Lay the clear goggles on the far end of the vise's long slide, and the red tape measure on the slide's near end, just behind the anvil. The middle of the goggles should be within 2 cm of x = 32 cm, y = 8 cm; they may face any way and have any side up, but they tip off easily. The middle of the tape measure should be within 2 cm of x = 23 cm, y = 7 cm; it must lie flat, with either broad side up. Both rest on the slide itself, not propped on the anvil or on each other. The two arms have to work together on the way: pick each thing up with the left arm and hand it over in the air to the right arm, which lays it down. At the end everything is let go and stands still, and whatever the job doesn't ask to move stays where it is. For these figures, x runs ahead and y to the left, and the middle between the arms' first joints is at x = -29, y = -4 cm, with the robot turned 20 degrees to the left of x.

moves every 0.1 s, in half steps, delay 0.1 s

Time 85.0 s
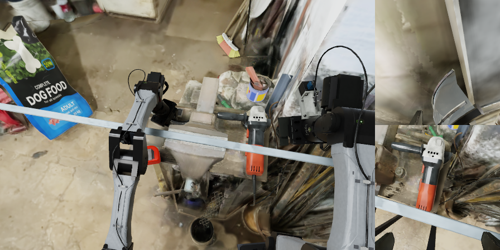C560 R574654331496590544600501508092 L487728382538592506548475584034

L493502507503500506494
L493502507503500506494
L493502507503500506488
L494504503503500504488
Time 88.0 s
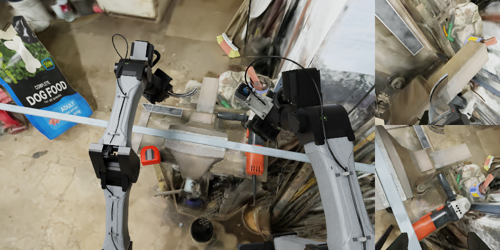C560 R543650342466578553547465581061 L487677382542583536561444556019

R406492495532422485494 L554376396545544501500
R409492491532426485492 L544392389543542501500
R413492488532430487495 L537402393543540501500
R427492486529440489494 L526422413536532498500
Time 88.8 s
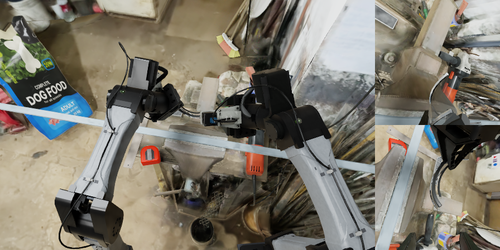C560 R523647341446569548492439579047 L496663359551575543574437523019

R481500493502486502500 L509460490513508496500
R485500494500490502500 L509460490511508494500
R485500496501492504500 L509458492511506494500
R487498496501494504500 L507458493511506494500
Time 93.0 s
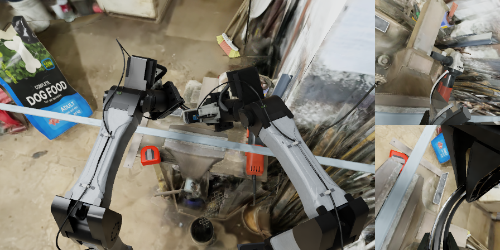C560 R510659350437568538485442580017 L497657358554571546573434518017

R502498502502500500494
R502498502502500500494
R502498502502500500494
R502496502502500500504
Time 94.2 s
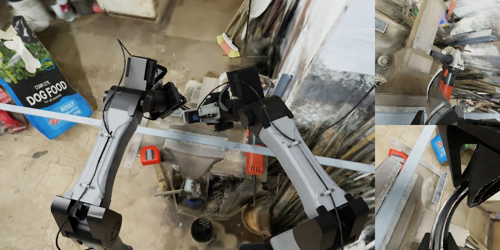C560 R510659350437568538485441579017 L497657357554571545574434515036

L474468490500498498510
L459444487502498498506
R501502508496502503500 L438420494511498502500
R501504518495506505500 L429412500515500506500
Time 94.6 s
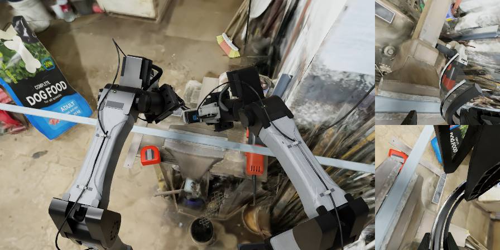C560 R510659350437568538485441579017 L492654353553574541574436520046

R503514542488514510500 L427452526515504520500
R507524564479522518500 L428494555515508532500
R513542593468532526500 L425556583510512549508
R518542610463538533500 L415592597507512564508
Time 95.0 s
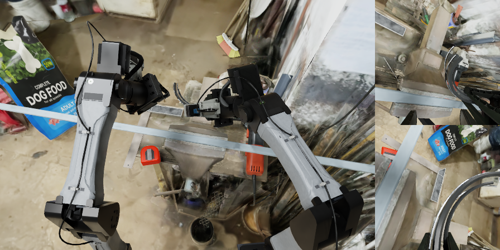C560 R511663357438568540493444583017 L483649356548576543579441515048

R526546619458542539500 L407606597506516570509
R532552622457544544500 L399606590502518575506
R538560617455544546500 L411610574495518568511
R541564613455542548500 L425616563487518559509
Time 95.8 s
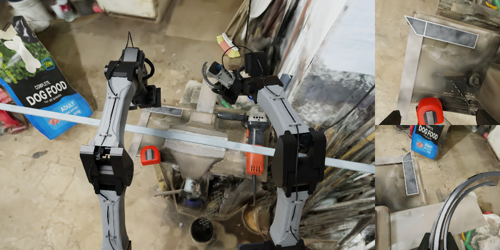C560 R525687394436563544545485588017 L466691375510597520599489503081

R499530543481508521500 L501620484467502522509
R495518531488502516500 L496602474469502519500
R493506519494500511500 L488572476476500516500
R496500513495498509500 L485550480484498513500
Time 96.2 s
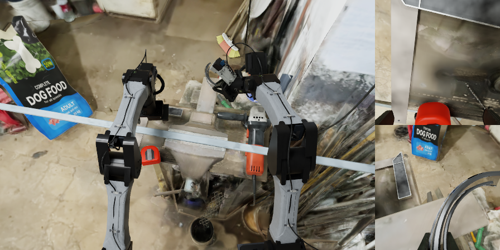C560 R526693400433562542551496586017 L467711371503600500600497502092

R497500509495500507500 L488530486491498510500
R499504506495498507500 L490522491493498509500
R499506504495498507500 L491514495495498509500
R499506504495498507500 L492510501499498506500
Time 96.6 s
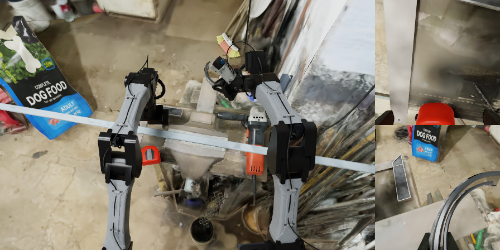C560 R526693401432561542551497586017 L466715368500600495600500502092

R499506504495500505500 L492510501499498506500
R498504502 L494510501499498506500
L494510501
L496510501
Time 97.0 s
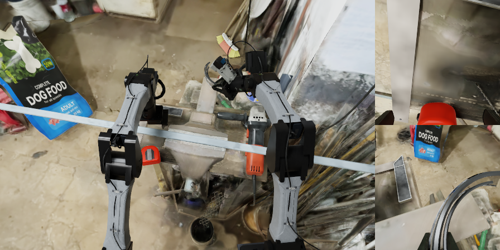C560 R526694401431560541551500586017 L466715368499600495600501502092

L498508502
hold
hold
hold
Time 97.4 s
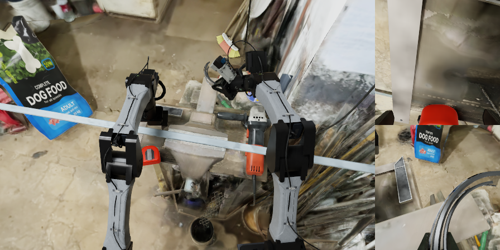C560 R526693401431560541551500586017 L465716368497600494600503502092

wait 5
R502508498 L499506494496498499500
R501516496 L498514486491494497500
R501532494501500496500 L495530468481486493500
R502550488 L490544453472478490500
R502554486497500494500 L494550442466478491500
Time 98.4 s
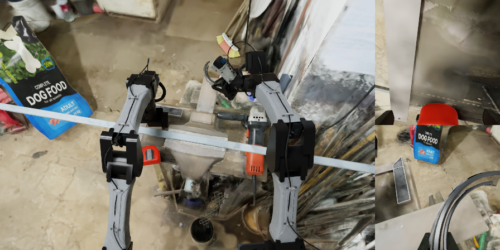C560 R526695402431559541551499586017 L465718366498599489600503505092

R502546488497500494500 L493550434464478492500
R501532492 L495542434467484495500
R503532491 L499530435469488497500
R501530492 L500522439471492499500
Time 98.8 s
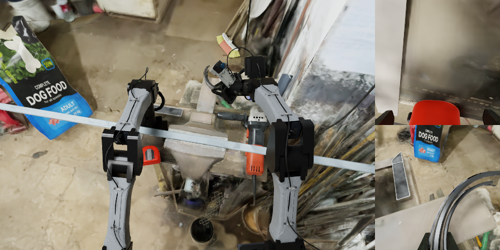C560 R526699401431560541551500586017 L465725356500596472599503512092

R501526492 L503522443474494500500
R501524492499500494514 L504520451478496500500
R501524492499500494511 L503518459482496499500
R501524492499500494523 L503512469486496498500
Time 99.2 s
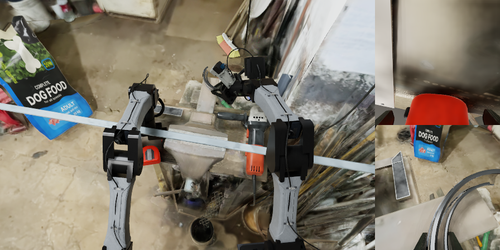C560 R526699401431560541551500586026 L465726351500593464599506514092

R501524492499500496517 L504508477489498498500
R501518494499500496508 L503508479491498497500
R501508496 L503508481491498497500
L503508481491498497500
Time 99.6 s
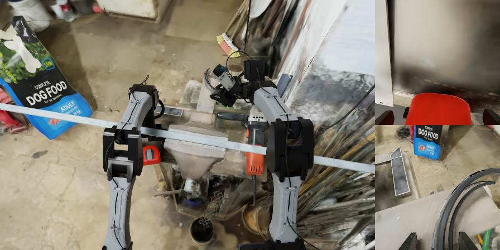C560 R526702400432561541551500586045 L465727350500592462599506514092

L503506483491498497500
R500496500500500500516 L504506485493498497494
R500494500500500500516 L503504491496498499494
R500494500500500500508 L501502496498500498488
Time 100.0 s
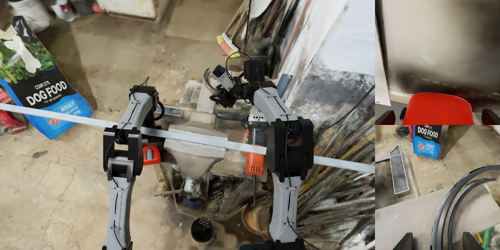C560 R527703400432562541551499586057 L465727348501591459599506515088

R500494500 L500500500500500500488
R500494502 L500500500500500500488
R500494502 L500500500500500500488
R498494502 L500500500500500500488
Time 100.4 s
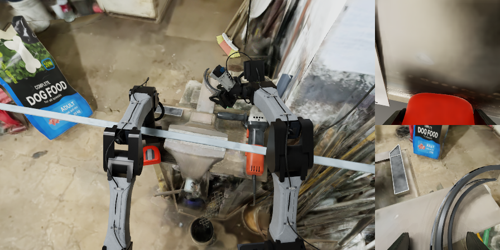C560 R527703400432562541551499586061 L465728348501591459599506515072

R498494502 L500500500500500500488
R500494502 L500500500500500500494
R500494502 L500500500500500500494
R501494504 L500500500500500500494
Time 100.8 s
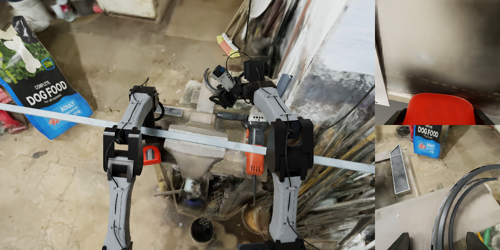C560 R527703399433562540551500586061 L465728348501591459599506515071

R499494504 L500500500500500500504
R498494502
hold
hold
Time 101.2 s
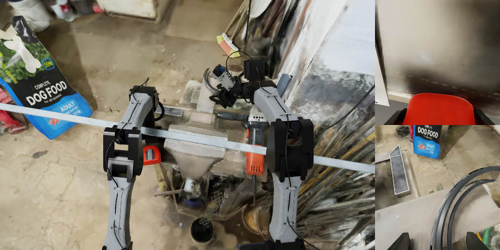C560 R527702400432562540551500586061 L465728348501591459599506515071

hold
R504490499 L499498506502500500500
R510480496 L498494512506500499500
R516454487 L496488537516500497500
R521426480 L496480561524500496500
R524382464510500500509 L502462595541500491500
R522342452518500501510 L503446615553502487500
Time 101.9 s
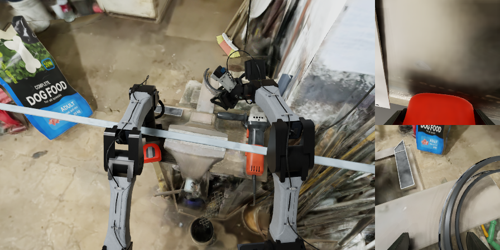C560 R528702396433565536551505586063 L466727352502593463599504515071

R508322428523500502517 L507416616562504482500
R500338405518500501513 L508392612567504477500
R489384398501502506514 L509356590571506476500
R483422408488504512508 L509312578581506474500
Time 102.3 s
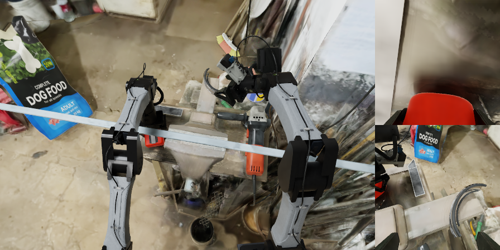C560 R530674386433560544551495586084 L468723368509599489599492514071

R468458428467510522505 L510290545581506474500
R454478441450514531500 L509290527581506472500
R443482453439516538500 L517324515572508468500
R439470463438518543500 L525356514567512465500
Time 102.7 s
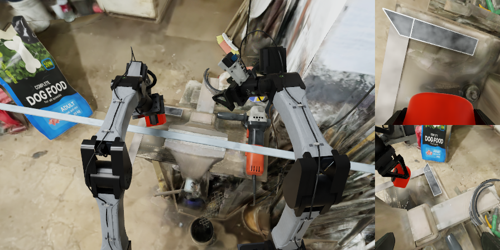C560 R527667375431562537557517580091 L471696378525591534596472504071

R438464470434520543500 L537384514562518461500
R438480470426520543500 L546394509558524458500
R439490472421520539500 L550386496558530458500
R441490471419518538500 L550374486562532457500
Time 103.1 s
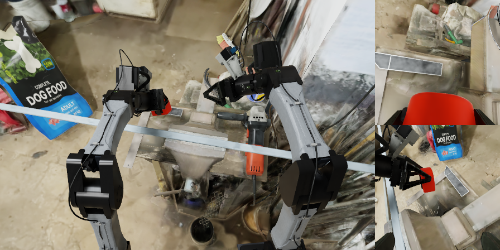C560 R519662370423559526560550563091 L477689382544571555588456486071

R440484469421518535500 L547362466562536459500
R442480469420518534500 L547358452563540463500
R444480467418518532500 L543362432563544467500
R444480467418518530500 L541368418564546471500
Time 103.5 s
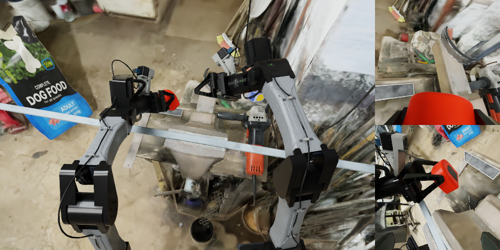C560 R513659366418555514557574536091 L483678379563545563576449461071

R450482468423516525500 L535382405557544476500
R452482469427514522500 L532392399554544481500
R462486478442510518500 L522408413542536487500
R471492483456508513500 L513422429535528490500
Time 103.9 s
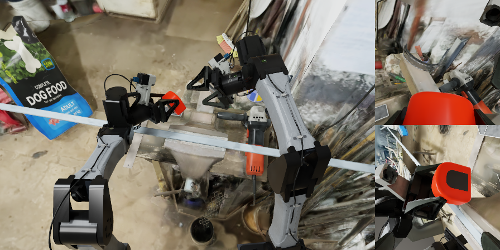C560 R507656361414550504550586502091 L489668368579520557559454434071

R478498489469504511500 L505434455525516494500
R483500493479500508500 L497440470520510497500
R485502492487498506500 L495442481518504499500
R485504494491496506500 L493440485520502499500
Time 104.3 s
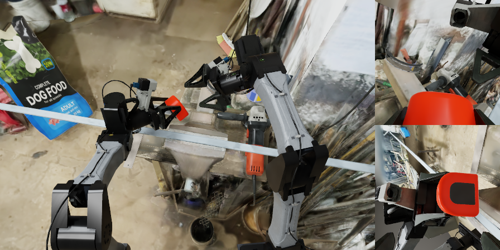C560 R505654360412548501547587489091 L491666362585515551552455427071

R487506494493496505500 L492440487520500501500
R487506494493496505500 L492442487520500501500
R489506496494498503500 L494448489516500499500
R494506499 L497466494512502500500
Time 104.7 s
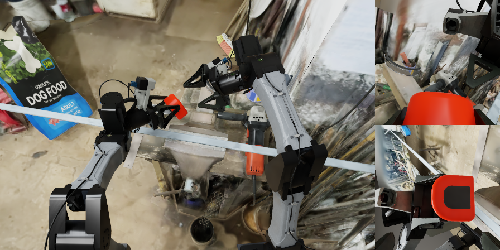C560 R504654360412547499546588488091 L491662361585512552551459425071

R498506500 L498488500
R500506502 L499496504
R500506500 L499496504
R500506500 L499498504
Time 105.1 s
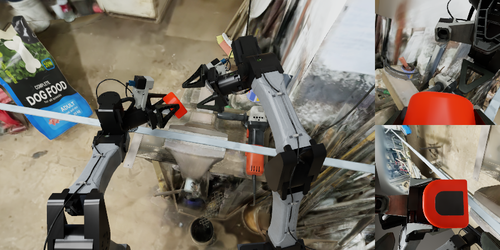C560 R503654360411546499546588487091 L490659360585510551551461423071

R500506500 L499496504
L499498504
L501498504
L501498504
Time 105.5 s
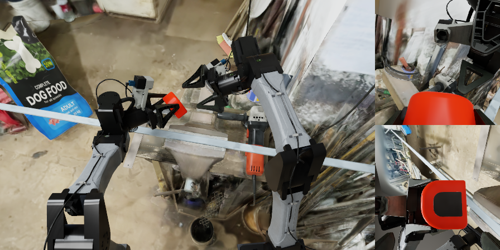C560 R503655360411546498546588486091 L490659360585510551551461423071

L501498504
L501498504
hold
hold
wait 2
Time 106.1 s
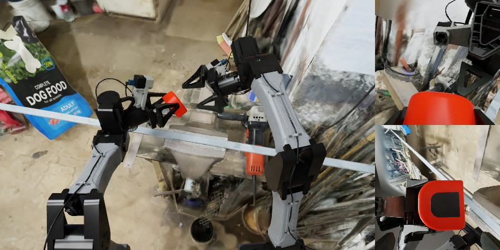C560 R503655360411546498546588486091 L490658360585509551551462423071

hold
R498502500500502502500
R494504501
R487508494499506504500 L500504502
R480502491503508508500
R471500483499508506500
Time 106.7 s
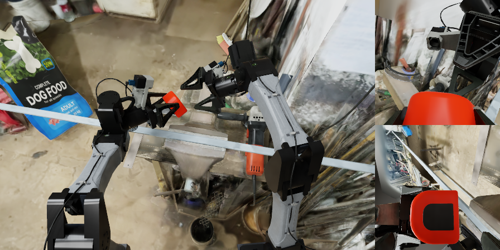C560 R500661362410544501544589487091 L490659361585510551551462423071

R464490480497508505500
R459488485498508502500
R458494489498506500500
R470492493498506498500
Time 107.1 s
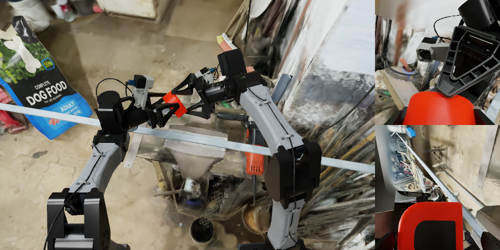C560 R493664361409542501541590486091 L490659361585510551551462423071

R481490495500506498500
R494488499502508498500
R502486500502506498500
R506482499504506499494
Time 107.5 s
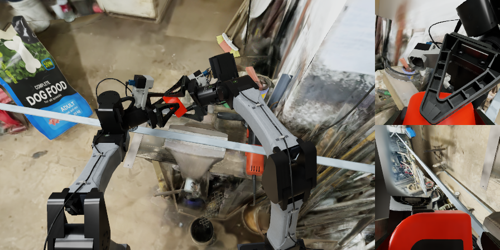C560 R489666360409542501541590483091 L490659361585510551551462423071

R506478499506504499494
R508478497506504499488
R506476497506504499488
R506476497506502499488
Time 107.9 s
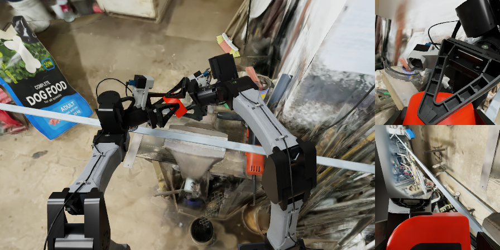C560 R489666360409542502541590483078 L490659361586510551550462423071

R506484497504502499488
R504490499504500499488
R502494502502500500488
R502496502502500500488
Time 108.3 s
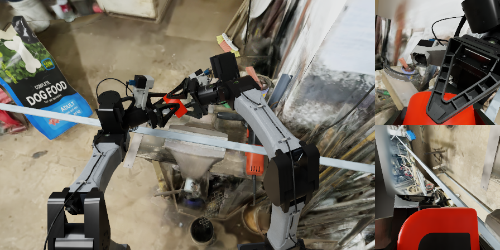C560 R489664360409542503541590484066 L491659361586510551550462423071

R502494502502500500494
R500494502502500500494
R500496502502500500494
R500494502502500502504
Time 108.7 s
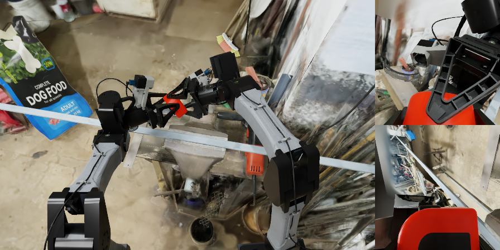C560 R490664360410542503541590484066 L491659361586510551550461423071

R500496502
R500496502
R500496502
R500496502
R500496502
R500496500 L498500500500498500514
L498500500500498500510
R500496500 L500500498498500500505
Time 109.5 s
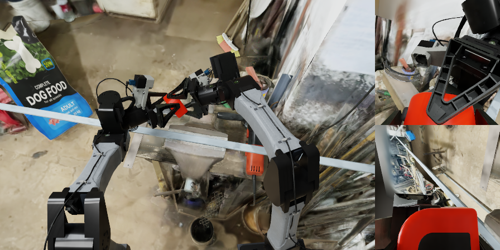C560 R490664360410543504542589484066 L490659361585509552551462423082

R500494498 L501502496
R500496498 L501502496
R497496496 L501504494
R497496496 L501502496
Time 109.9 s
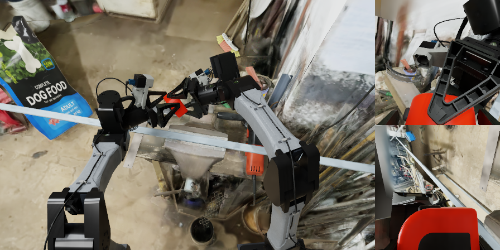C560 R490664360410543504542589484066 L490659361585510552552462423081

R499496496 L492500491498502500508
R499498496 L484498487500502500508
R499498496 L456492469502502500508
R499498496 L433490452
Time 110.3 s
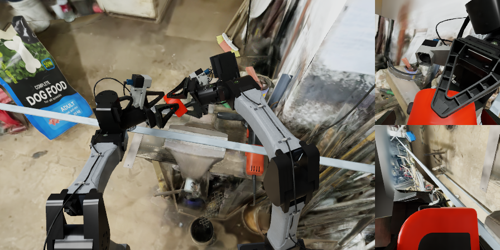C560 R489664360410543504541590484066 L487657361584510553553462424091

R500502502501502496500 L417492437
R501508506503504491500 L415498429496508499500
R505522519505510481500 L439504439498510498500
R510534533509516470500 L463506449500512498500
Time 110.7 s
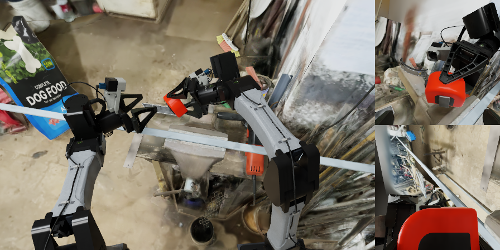C560 R490664360410543504542589484066 L472653354582510556555462426092

R516546550517522457500 L490514465500512498500
R520560561519526446500 L500518478498510498500
R531578566519528434500 L506520485498508498500
R542594572518530426500 L506520489496506499500
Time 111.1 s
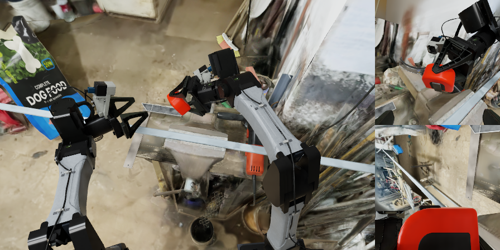C560 R493666364420558516556582486066 L468652350584509554553463423092

R555600572519530420500 L505518491496504499500
R565596572519528418500 L503518491495504497500
R576582566520526416500 L503516493495504497500
R581570562522524415500 L501514496
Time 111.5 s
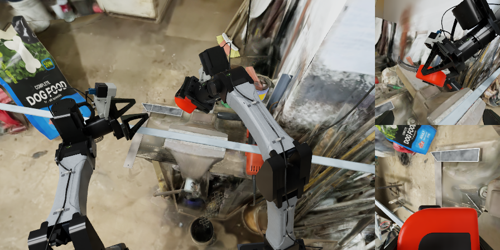C560 R500674370446579529578560484066 L468653349585509552551463423092

R586558557522522413500 L502508498
R588550552520520414500 L500506500
R580548556521518419500 L500504502
R574550557522518423500
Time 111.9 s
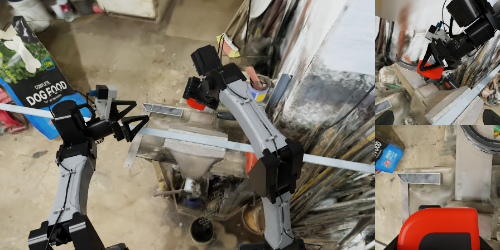C560 R510678376478588541593531482066 L469654348585509551550462422092

R561552553518514436500
R549550549515512445500
R535548543513510457500
R526550536511510466500
